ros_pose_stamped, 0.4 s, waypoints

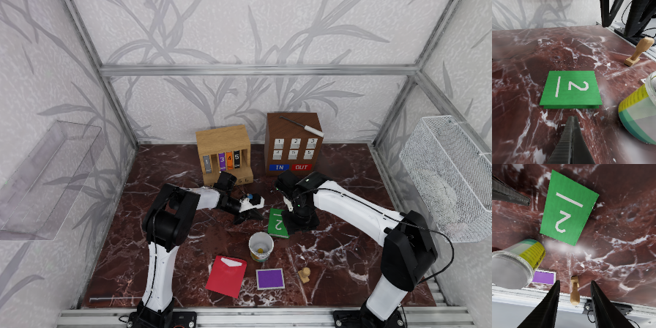R 248 -107 111, -2 1 -100, 21 -98 -2, 44. L 335 4 35, -17 -87 -46, -98 19 1, 0. Camera -119 59 889, 64 0 -77, -1 -100 0
right_pose: {position: {x: 0.2476, y: -0.1065, z: 0.1108}, orientation: {x: -0.994, y: -0.106, z: 0.007, w: 0.007}}
right_gripper: {position: 0.0441}
left_pose: {position: {x: 0.3352, y: 0.0035, z: 0.0353}, orientation: {x: 0.546, y: -0.656, z: 0.331, w: 0.404}}
left_gripper: {position: 0.0000}

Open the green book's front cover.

right_pose: {position: {x: 0.1927, y: -0.1205, z: 0.1388}, orientation: {x: -0.973, y: -0.231, z: -0.017, w: 0.015}}
right_gripper: {position: 0.0438}
left_pose: {position: {x: 0.3357, y: 0.0000, z: 0.0269}, orientation: {x: 0.552, y: -0.660, z: 0.327, w: 0.390}}
